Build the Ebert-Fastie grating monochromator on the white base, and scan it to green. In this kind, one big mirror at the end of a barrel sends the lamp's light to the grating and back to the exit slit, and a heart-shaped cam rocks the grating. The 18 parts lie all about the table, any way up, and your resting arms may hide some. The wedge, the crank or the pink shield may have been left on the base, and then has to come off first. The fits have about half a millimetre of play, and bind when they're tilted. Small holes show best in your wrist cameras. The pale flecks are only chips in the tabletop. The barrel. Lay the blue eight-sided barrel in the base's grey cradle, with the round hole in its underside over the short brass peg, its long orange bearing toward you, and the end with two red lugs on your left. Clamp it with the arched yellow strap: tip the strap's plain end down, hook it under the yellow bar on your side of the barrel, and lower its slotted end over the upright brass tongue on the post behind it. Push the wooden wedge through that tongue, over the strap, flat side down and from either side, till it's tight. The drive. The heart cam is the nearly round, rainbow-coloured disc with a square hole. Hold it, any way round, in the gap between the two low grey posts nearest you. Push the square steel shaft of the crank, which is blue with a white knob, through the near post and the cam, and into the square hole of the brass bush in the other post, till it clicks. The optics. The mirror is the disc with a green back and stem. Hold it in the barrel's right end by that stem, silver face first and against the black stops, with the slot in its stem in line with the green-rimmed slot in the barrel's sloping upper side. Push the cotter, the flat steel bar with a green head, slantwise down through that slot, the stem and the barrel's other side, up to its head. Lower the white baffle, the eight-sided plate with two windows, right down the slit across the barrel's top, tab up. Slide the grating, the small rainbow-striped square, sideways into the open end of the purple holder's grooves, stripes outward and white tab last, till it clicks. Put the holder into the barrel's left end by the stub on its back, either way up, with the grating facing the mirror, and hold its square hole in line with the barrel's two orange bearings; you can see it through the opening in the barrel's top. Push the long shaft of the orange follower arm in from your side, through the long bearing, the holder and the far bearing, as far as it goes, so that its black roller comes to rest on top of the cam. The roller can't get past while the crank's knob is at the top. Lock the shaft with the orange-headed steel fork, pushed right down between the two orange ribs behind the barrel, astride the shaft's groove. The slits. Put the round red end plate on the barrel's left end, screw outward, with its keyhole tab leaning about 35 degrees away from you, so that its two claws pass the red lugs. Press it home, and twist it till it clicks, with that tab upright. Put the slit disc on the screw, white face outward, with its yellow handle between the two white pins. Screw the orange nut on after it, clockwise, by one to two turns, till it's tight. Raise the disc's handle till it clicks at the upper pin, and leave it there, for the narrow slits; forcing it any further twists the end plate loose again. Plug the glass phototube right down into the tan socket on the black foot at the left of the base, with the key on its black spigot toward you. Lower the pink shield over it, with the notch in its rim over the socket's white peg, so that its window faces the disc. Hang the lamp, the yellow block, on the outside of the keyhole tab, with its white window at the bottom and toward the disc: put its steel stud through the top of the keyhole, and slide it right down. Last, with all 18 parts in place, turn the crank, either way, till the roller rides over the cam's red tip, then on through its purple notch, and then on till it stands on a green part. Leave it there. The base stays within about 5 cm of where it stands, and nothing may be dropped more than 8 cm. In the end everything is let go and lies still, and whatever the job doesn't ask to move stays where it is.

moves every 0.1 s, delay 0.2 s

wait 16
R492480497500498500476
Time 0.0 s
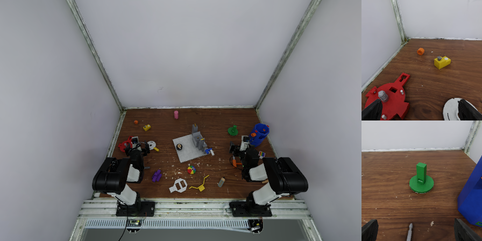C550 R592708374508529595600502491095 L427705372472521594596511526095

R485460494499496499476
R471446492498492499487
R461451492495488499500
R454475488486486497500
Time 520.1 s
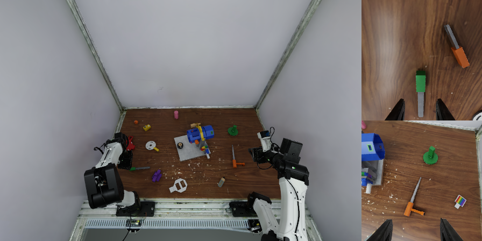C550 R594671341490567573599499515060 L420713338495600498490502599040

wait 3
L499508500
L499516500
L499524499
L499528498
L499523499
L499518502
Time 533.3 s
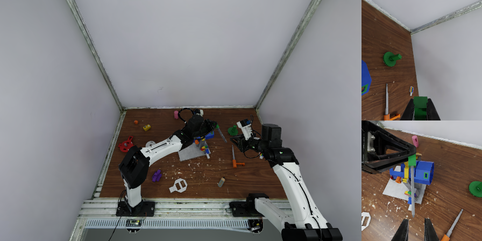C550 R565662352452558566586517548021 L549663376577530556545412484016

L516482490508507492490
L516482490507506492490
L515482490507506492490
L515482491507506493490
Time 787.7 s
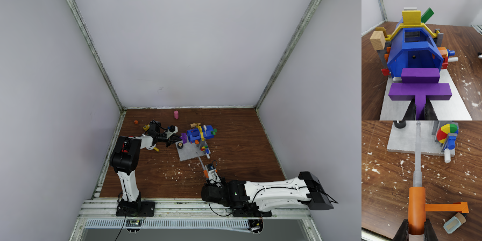C550 R534700314484572568596496528020 L498702377595529511511499401012

R500502515
R498500514
R497500512
R497500510
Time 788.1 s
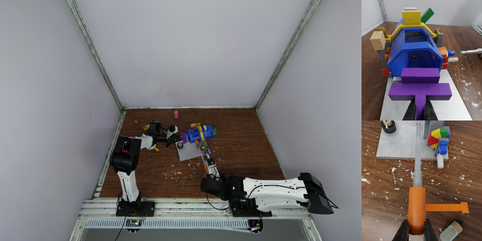C550 R535701320487571569597495523020 L498702377595529511511499401012

R497500510
R497500510
R498499508
R499499506
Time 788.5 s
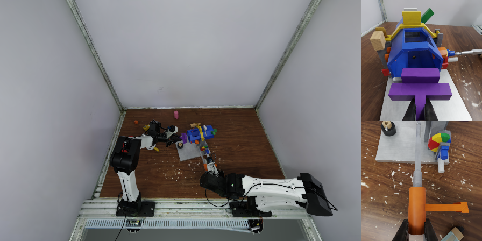C550 R535701323487572569597495524020 L498702377595528511511499401012

R499498503
R500499503
R500499502
R500499502
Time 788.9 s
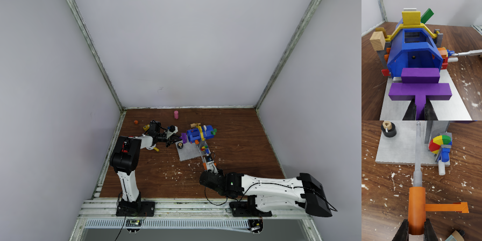C550 R534701324487572569597494525020 L498702377595528510511499401012

R501499502
R501499502
R501499502
R501499502
R501499502
R501499502
R501499502
R501499502
R501499502
R501499502
R501499502
R501499502
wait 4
L503500500
L506500500
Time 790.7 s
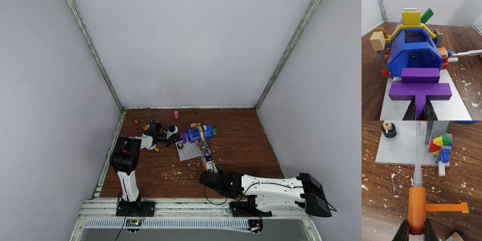C550 R534701325487571569597494525020 L498702377595528510511499401012

L508500501500499500490
L510499502
L508500502
L504501503
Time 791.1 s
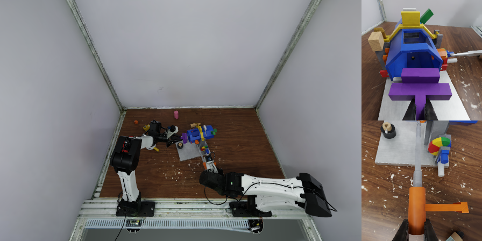C550 R534701325487571569597494525020 L500702377596528510511498401012

L502501503502497501490
L501502503502497501490
L501502503502497501490
L501504501
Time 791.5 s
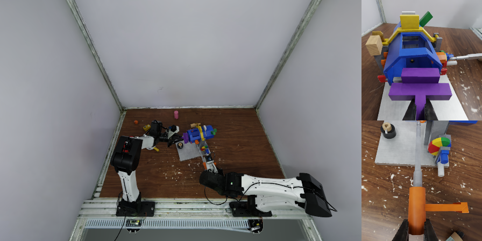C550 R534701325487571569597493525020 L501701377596527510511498401012

L501505500
L501505499
L500506499
L500506498
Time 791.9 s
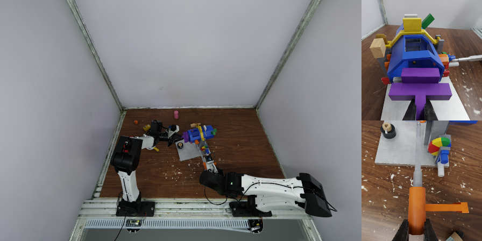C550 R534701325487571569597493525020 L501701378596526511511499401012

L500506498
L500506498
L500506498
L501506499
L501504499
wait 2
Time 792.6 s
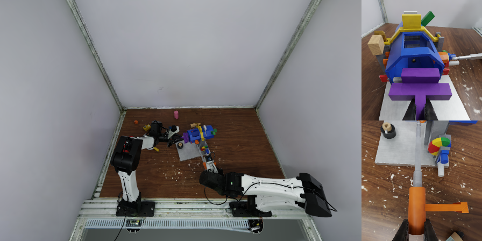C550 R534701325487571569597493525020 L501702377596527511512499401012

hold
hold
hold
hold
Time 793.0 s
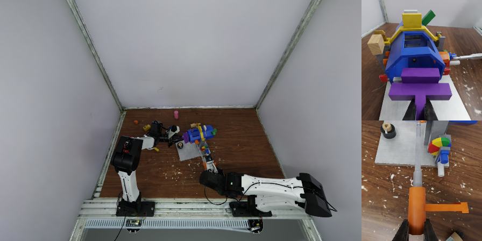C550 R534701325487571569597493525020 L501702377595528512513499401012

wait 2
L502499501
L504499501
L505499502
L506499502
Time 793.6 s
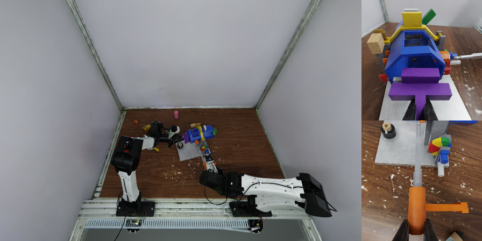C550 R534701325487571569597493525020 L501702377595528512513499401012

L506499503
L506499504
L506500505
L506500506
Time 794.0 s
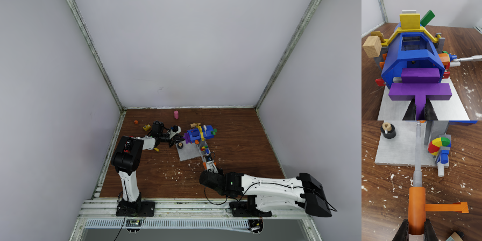C550 R534701325487571569597493525020 L503702377595528512513499401012

L507500506
L506500507
L506500509
L505500510
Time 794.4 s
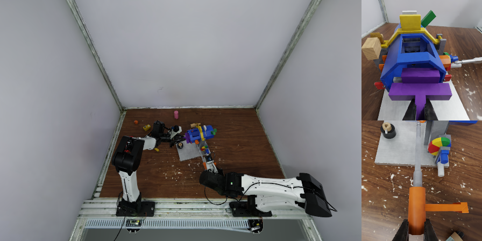C550 R534701325487571569597493525020 L504702377595528513513499401012

L505499510
L504499509
L505499508
L506500507
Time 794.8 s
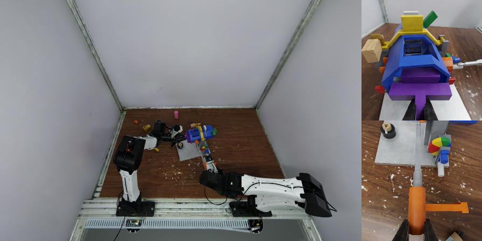C550 R534701325487571569597493525020 L506702379595528512513499401012

L505500506
L504500506
L503500506
L503500506
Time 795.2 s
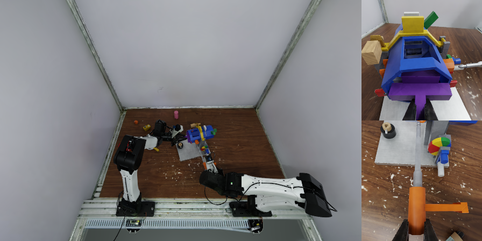C550 R534701325487571569597493525020 L507702379595528512513499401012

L503500506
L503500506
L503500506
L503499506
L503499506
L503499506
L503499506
L503499506
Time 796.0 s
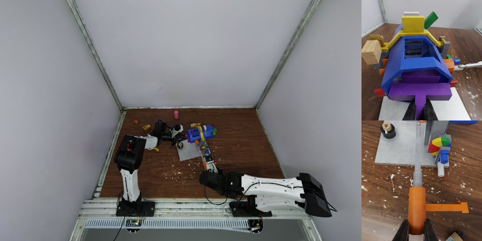C550 R534701325487571569597493525020 L507702379596527511512498401012

L503499506
L502499506
L501499505
L501499506
L501499507
L501499508
L501499509
L501498509
L501498510
L500498508
L498499507
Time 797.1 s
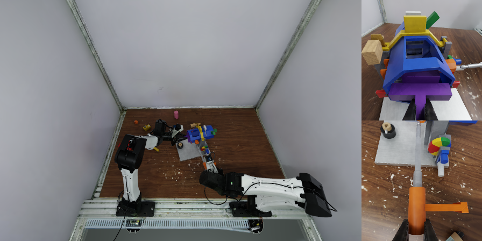C550 R534701325487571569597493525020 L507702380596527511512498401012

L497499506
L498499505
L498499503
L499499500
L498499500
L497499500
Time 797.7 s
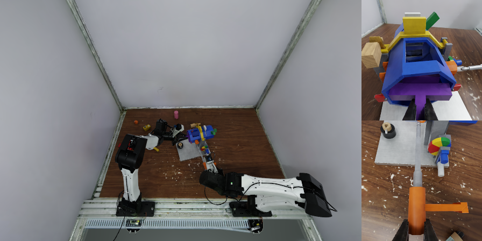C550 R534701325487571569597493525020 L508702380596528511512498401012

L496499500
L496499500
L496499500
L496499500
L496499500
L497499500
L498498499
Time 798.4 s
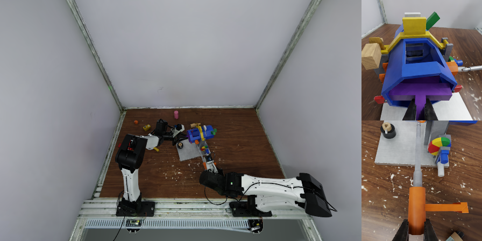C550 R534701325487571569597493525020 L508702380595528511512499401012

L499496499
L499496499
L499495499
L499495499
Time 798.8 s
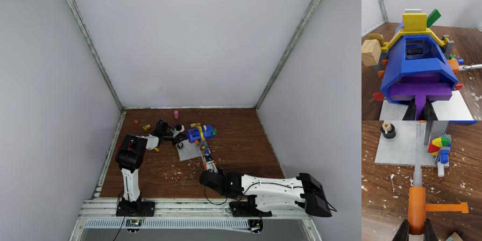C550 R534701325487571569597493525020 L508703380595529512513499401012

L499495499
L499495499
L500495499501496499490
L502494499501492499490
L504494501501490499490
L507493502502489498490
L510493504502493498490
L511493505502495497490
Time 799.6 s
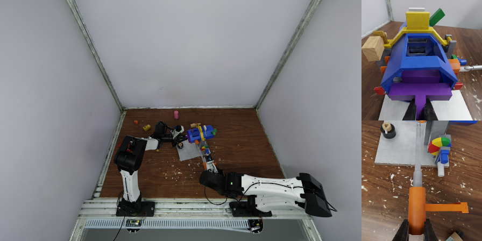C550 R534701325487571569597493525020 L508704379594529519521499402012

L513493506502498497490
L514495505502499496490
L510498504
L510501505
